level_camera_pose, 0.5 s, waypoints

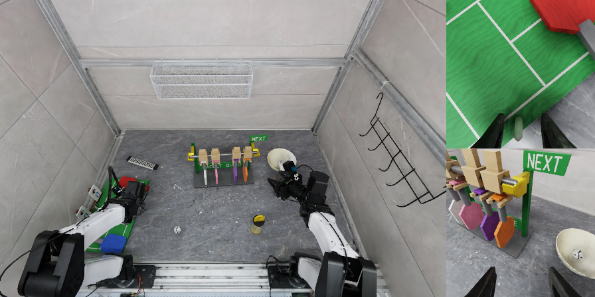R 209 722 451, -54 34 77, 82 -1 58, 58. L -387 858 370, -35 87 35, 71 0 71, 41. Camera 890, 0 77 64, 100 0 0
R552680363446534577582499558058 L403715343465587535571500571041

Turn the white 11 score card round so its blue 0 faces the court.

R552681363446534577582499557059 L403715343464586535569500572000
